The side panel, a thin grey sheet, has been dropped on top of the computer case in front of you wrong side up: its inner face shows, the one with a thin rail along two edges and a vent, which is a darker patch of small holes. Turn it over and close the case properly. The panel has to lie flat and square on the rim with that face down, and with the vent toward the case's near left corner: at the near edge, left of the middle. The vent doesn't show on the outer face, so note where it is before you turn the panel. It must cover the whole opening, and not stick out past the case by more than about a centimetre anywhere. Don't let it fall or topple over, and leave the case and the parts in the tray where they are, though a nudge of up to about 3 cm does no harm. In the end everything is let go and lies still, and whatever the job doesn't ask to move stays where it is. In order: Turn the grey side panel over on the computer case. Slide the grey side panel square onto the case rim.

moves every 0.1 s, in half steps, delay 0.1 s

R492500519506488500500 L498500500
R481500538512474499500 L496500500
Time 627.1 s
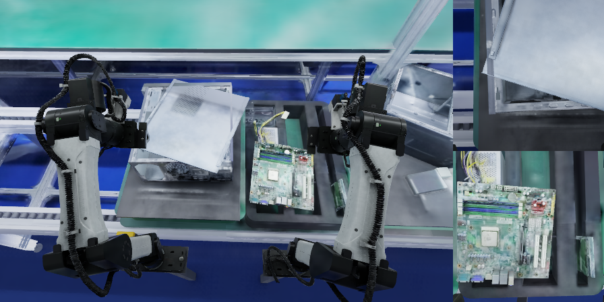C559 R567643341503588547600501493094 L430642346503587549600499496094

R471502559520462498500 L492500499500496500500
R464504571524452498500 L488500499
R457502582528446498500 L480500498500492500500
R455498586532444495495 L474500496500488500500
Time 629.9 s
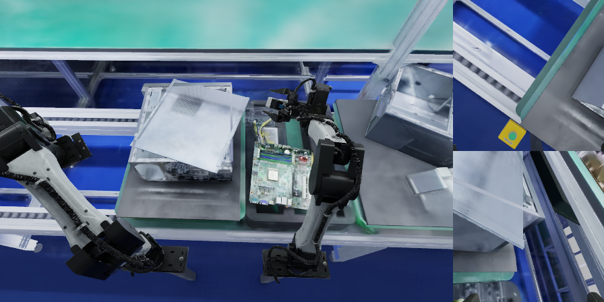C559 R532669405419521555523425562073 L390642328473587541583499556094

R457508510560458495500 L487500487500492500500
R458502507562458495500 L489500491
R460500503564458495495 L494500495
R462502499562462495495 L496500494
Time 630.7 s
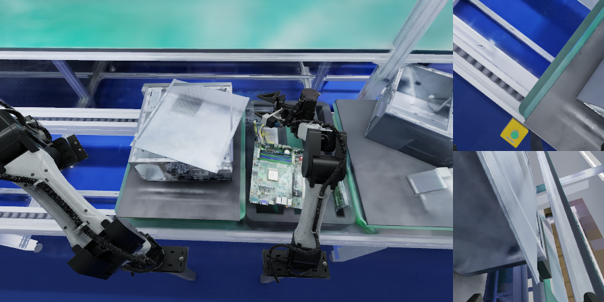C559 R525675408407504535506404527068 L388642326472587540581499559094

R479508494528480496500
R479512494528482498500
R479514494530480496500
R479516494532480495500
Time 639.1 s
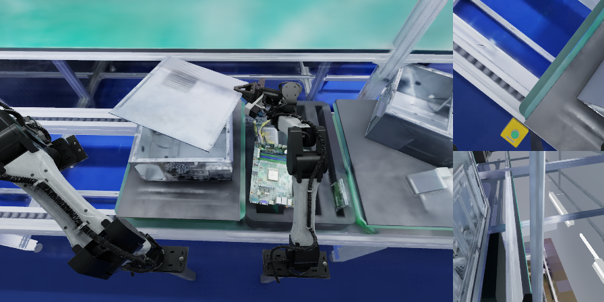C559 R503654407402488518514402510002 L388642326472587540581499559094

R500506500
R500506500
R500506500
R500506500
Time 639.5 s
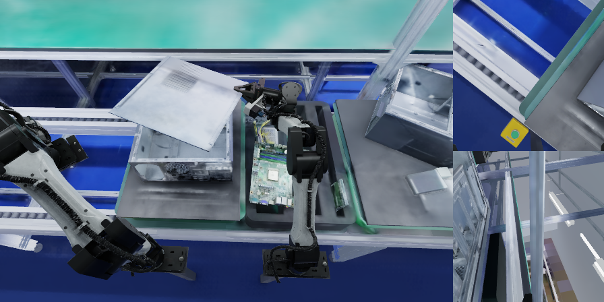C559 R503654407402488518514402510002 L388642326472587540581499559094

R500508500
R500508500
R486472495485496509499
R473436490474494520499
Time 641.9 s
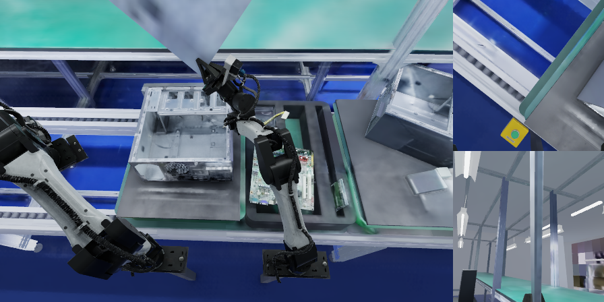C559 R476620403435434537543508590002 L388642326472587540581499559094

R525370410508484523499
R526362405530492518499
R524362404545498510499
R520366400553500506499
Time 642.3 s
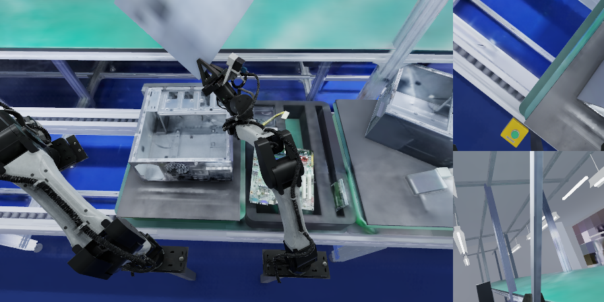C559 R477620405439436547536530588002 L388642326472587540581499559094

R516370398554500503499
R514370399556500501499
R514374401554502501499
R512386407552502500499
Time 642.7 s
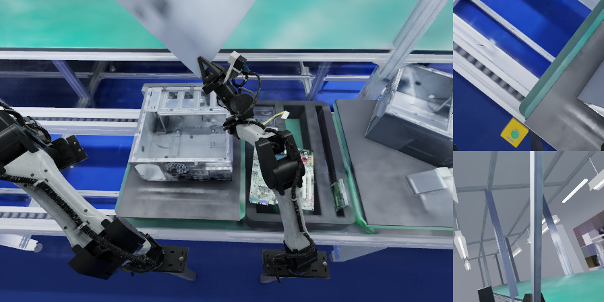C559 R478615402440434545536528589002 L388642326472587540581499559094

R512408407535492505499
R513438415511482511499
R516478428487472513499
R516514451467466513499
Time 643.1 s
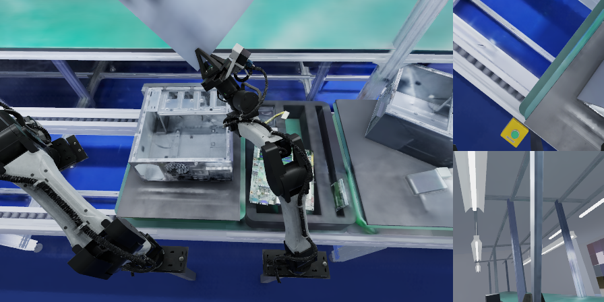C559 R479599387440426531530515594002 L388642326472587540581499559094

R516544473451464508499
R513564487440462505499
R511576489436462499499
R511578485438460497499
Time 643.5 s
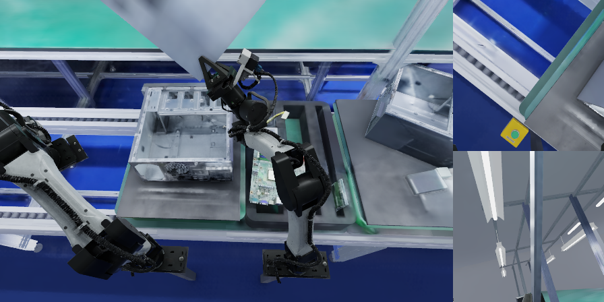C559 R483600377438429533512533594002 L388642326472587540581499559094

R510580479439462491499
R512582475441462489499
R513588469441462487499
R517592468443464485499
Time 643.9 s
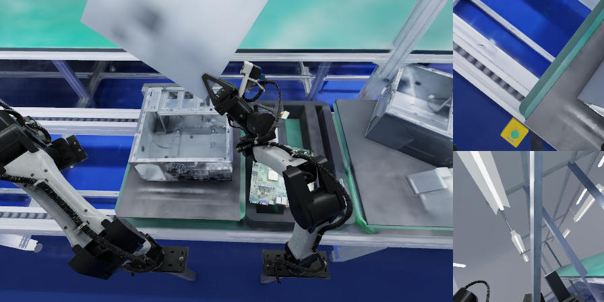C559 R484608368428441536496555583002 L388642326472587540581499559094

R519596468445468485499
R519598466447468484499
R514578481459478487499
R514576479463480489499
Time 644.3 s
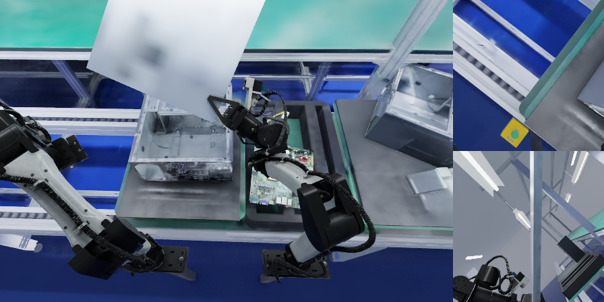C559 R487619359417456535488574566002 L388642326472587540581499559094

R516576475463480489499
R518562478471486492499
R518566476471484490499
R518570472469484491499
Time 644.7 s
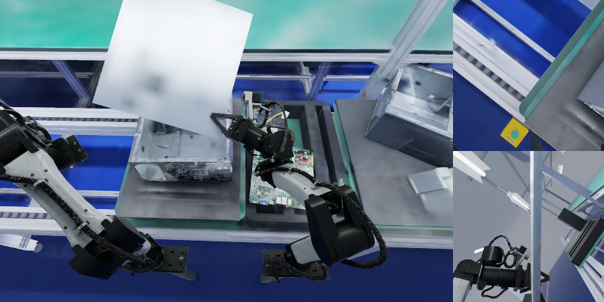C559 R487628353411467532486585550002 L388642326472587540581499559094

R518562478475488492499
R516570477471486490499
R514576477469484489499
R515568485475490492499
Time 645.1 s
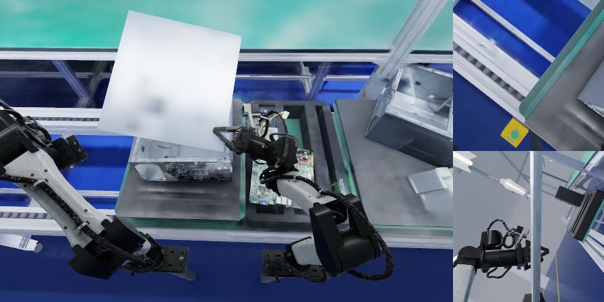C559 R489637346407476526486593535002 L388642326472587540581499559094

R511576485471488490499
R509584483467488491499
R509570489473492492499
R509580491471492490499
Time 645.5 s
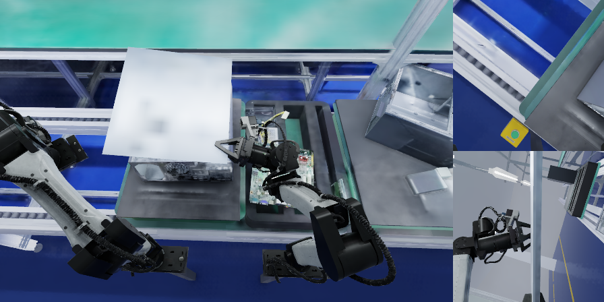C559 R489647341403485521488598517002 L388642326472587540581499559094

R507586493469492491499
R510570499479496492499
R508578505483498491499
R507586513489502491499
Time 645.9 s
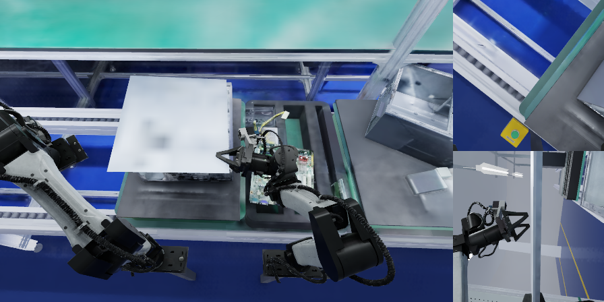C559 R490654338402491517491600504002 L388642326472587540581499559094

R507598517491504489499
R508602519493504489499
R507582515499504490499
R507566513505504492499
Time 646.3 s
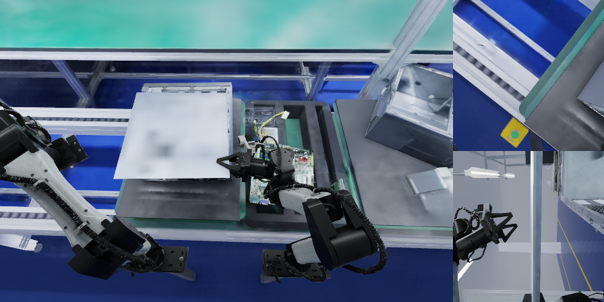C559 R490665339402497518496600494002 L388642326472587540581499559094

R507554509509504493499
R507554509509504493499
R507556509507502493499
R507550509508502495499
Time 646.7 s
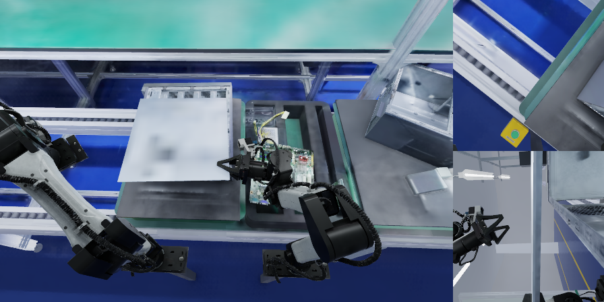C559 R490668339402499518498600494002 L388642326472587540581499559094

R507546509508502495499
R509542507510502497499
R509544507510502497499
R508546505510502495499
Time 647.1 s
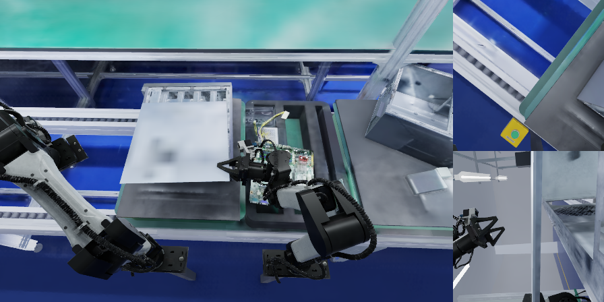C559 R490671339402500518499600492002 L388642326472587540581499559094

R508542505510502495499
R508538505508502495499
R508536505508502497499
R508536505508502497499
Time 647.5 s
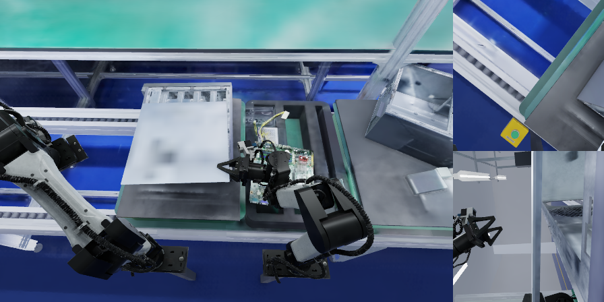C559 R490672339402500518499600493002 L388642326472587540581499559094

R508534505508502497499
R508532505506502498499
R508528503506502498499
R506522503
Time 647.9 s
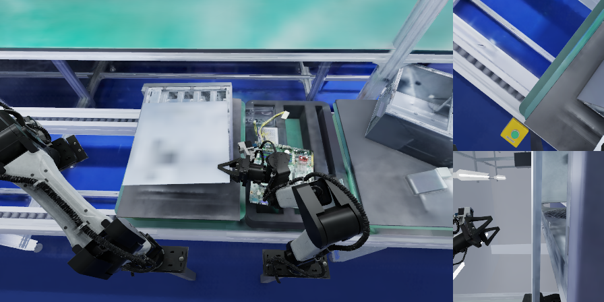C559 R490674340402500518500600497002 L388642326472587540581499559094

R504514502
R500508500
R500506500
R500506500
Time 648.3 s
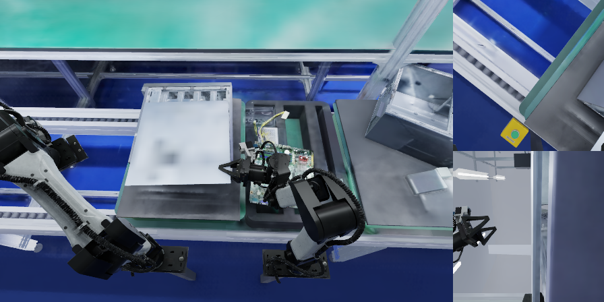C559 R491676340402500519500600499002 L388642326472587540581499559094

R500506500
R500506500
R500504500
R500504500
R500504500
R500504500
R500504500
R500504500
hold
R500506500496500498514 L528508496498508498500
R500508500496500498514 L557516491496516498500
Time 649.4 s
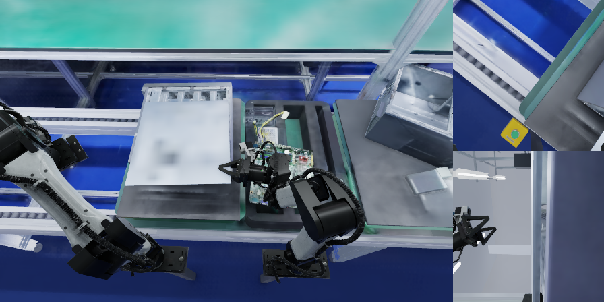C559 R491676340402500519500600500004 L388642326472587540581499559094

R500512500494500499511 L575522488496522498500
R500514500490500499520 L587522487494528499500
R498516498488500499520 L589526487492528499500
R498520498484500497510 L589532487490528497500
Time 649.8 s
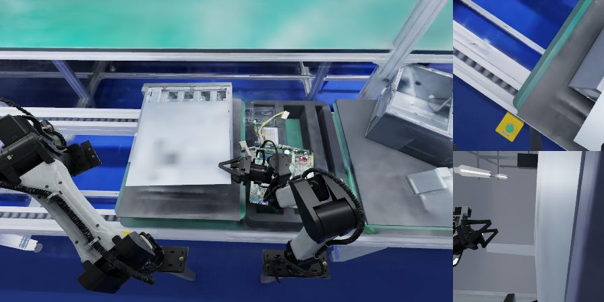C559 R491673340402497519498600507034 L400645324476587543587499550094

R498532500478500496516 L589536483488528497500
R498532500475500494515 L587534479488526497500
R498532500475500494508 L582532477488522497500
R518534497475500494514 L582532475488520497500
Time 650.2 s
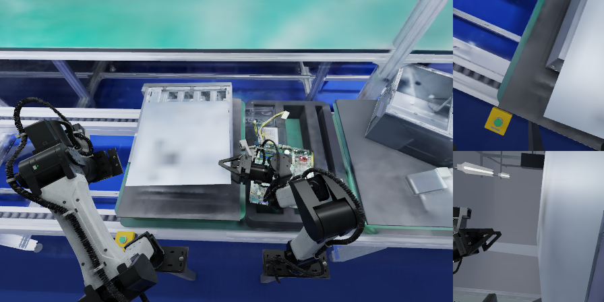C559 R491673340402497519498600507049 L415649323485588544594499533094

R536530493478500496514 L582534475486518499500
R551526488480500496508 L578536473486518499500
R556518475484498497518 L576536474486516499500
R557506467486498499518 L570534472486512501500
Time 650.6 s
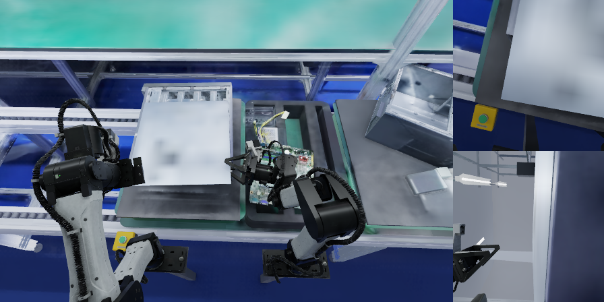C559 R498675342403499524499600504071 L430653320493590543599499517094

R557504463486498499510 L568532474486512501500
R551506464484500499514 L564538475486508503500
R545500464486500499513 L560544477488506503500
R535500465486498499507 L550544480488504505500
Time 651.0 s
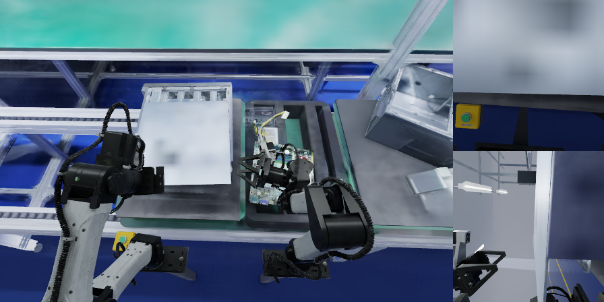C559 R508673339404498529500600504093 L444658317501592539600498501094

R520506472484496499500 L537556489492498505500
R506514477482492500500 L528566500497494506500
R498520480482492500500 L519558506500494506500
R499518482484494499500 L513558515506494503500
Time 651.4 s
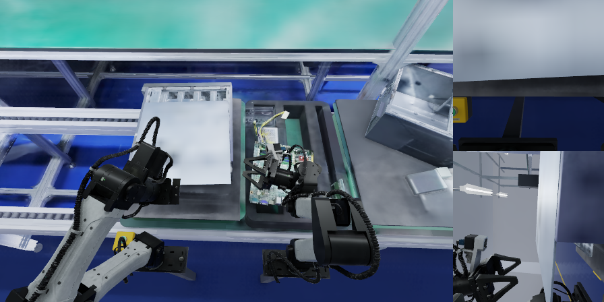C559 R511672338405499530500600503093 L451669313500595532600500497094

R499516484486494501500 L510562523510492501500
R499514484488494501500 L506550520510494501500
R499512486490496501500 L507538538508496501500
R499508492492498501500 L509528557510498501500
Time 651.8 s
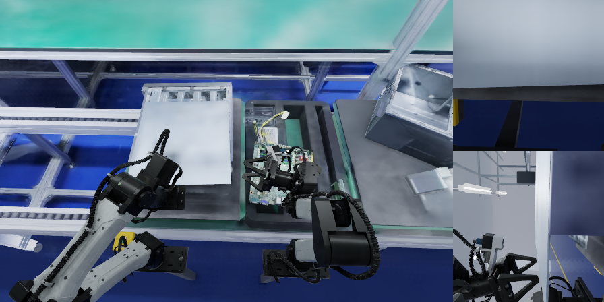C559 R510673336404500528500600500093 L452678314500594533600500500094

R500504496494498500500 L506522576508500503500
L503514586506502503500
L506508594504504504500
L508500594504506502500
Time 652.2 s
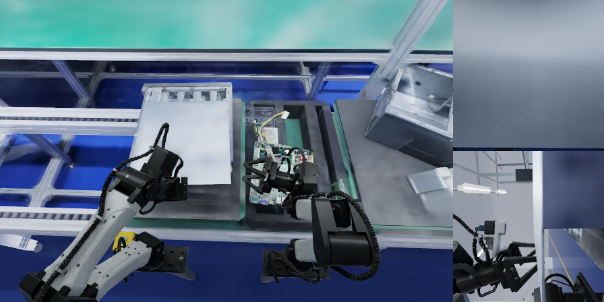C559 R510674336404500528500600497093 L451682323498595533600501503094

L511486603510506499500
L511478611514506499500
L511476603516506499500
L512480593516506499500
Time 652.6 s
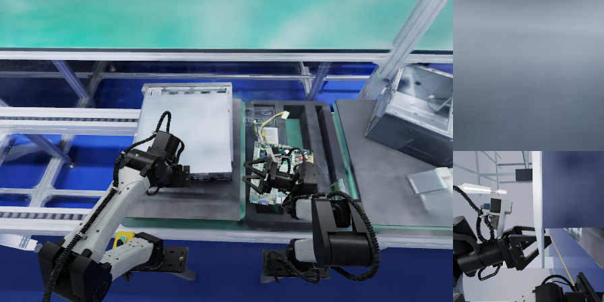C559 R510674336404500528499600497093 L452683335497595530600502503094

L509482584514506499500
L509484580512506499500
L507484564510504499500
L508486549512504499500
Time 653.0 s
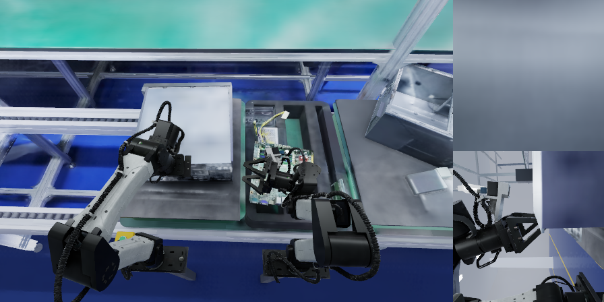C559 R510674336404500528499600497093 L452683342498595531600502502094

L507486538512504499500
L507486536512502499500
L507478507512502499500
L506472479512502499500
L500444470512502499500
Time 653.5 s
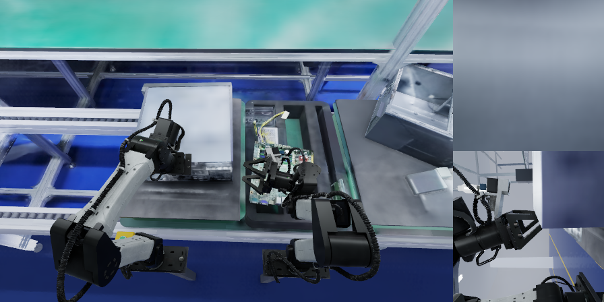C559 R510674336404500528499600497093 L452682343498595533600501501094

L491424461508502499500
L484426457
L485446461492500503500
L485460459488502505500
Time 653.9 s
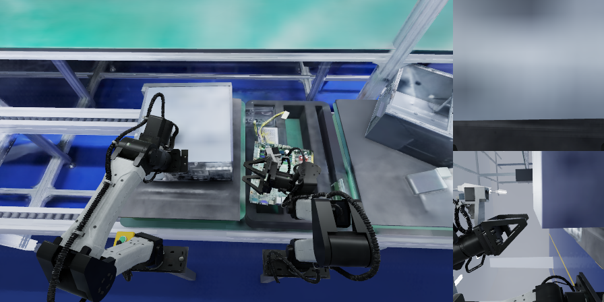C559 R510674336404500528499600497093 L452669341501591541600498501094

L483468459486502505500
L483464465488502505500
L485468469490502505500
L486476471490502505500
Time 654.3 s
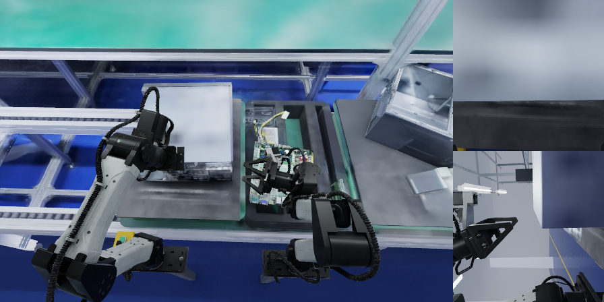C559 R510674336404500528499600497093 L450663339500591541600499501094

L488484471488502505500
L488486473488502503500
L490486477490502503500
L490488477490502503500
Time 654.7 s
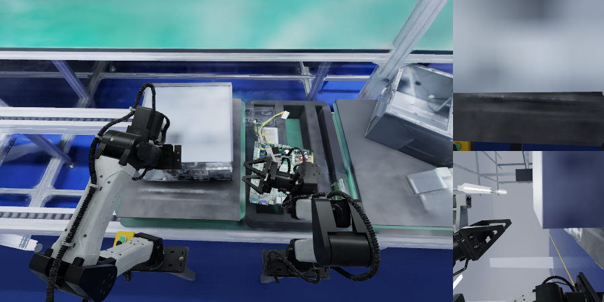C559 R510674336404500528499600497093 L449660338500592540600500501094

L492490479490502503500
L494494480490502503500
L497500482490502503500
L497504482488502503500
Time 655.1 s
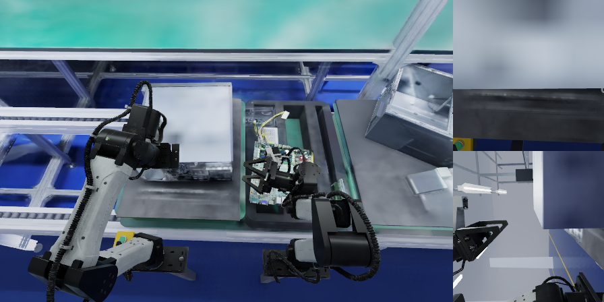C559 R510674336404500528499600497093 L448658337500591540600500501094

L497506482488502503500
L497504484490502503500
L497504486490502503500
L499504488492502503500
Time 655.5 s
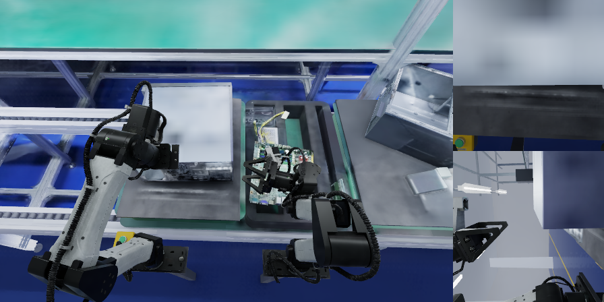C559 R510674336404500528499600497093 L448658336499592539600500501094

L499504492494502502500
L500504494
hold
hold
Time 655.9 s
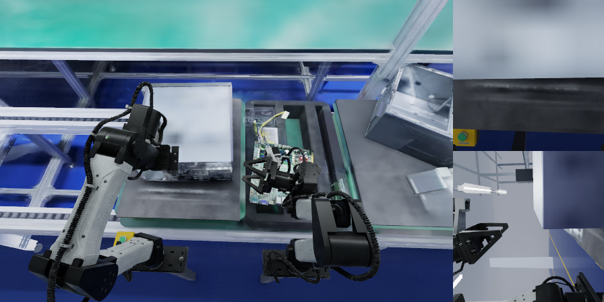C559 R510674336404500528499600497093 L448658335499593536600501500094

hold
hold
hold
hold
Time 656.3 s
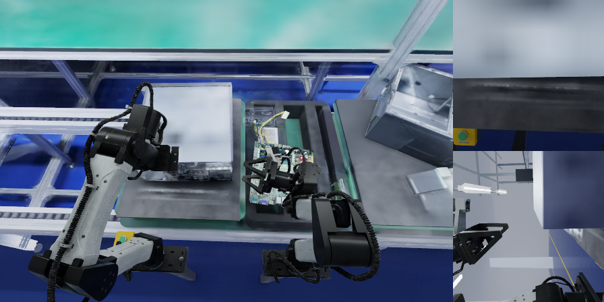C559 R510674336404500528499600497093 L448658335499593536600501500094

hold
hold
hold
hold
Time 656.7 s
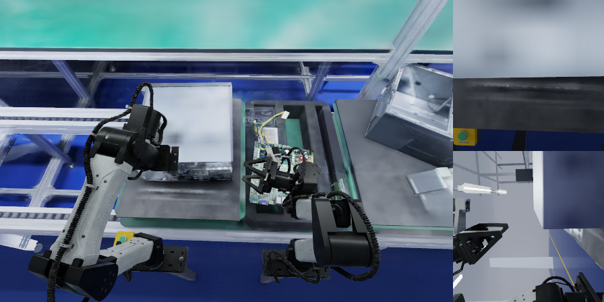C559 R510674336404500528499600497093 L448658335499593536600501500094

hold
hold
hold
hold
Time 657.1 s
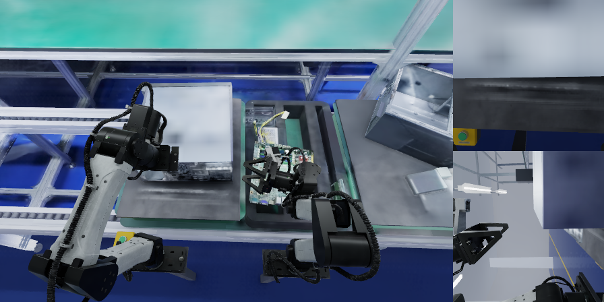C559 R510674336404500528499600497093 L448658335499593536600501500094

done
